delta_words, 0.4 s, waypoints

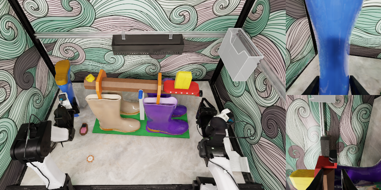R 272 607 460, 7 0 100, 0 100 0, 31. L -436 738 584, -25 8 97, 97 2 25, 50. Camera 888, -1 77 64, 100 1 0

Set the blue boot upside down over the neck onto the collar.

R right 0 tipaway 0 open 1 L right 1 up 21 away 2 tipaway 5 tipleft 1 close 11
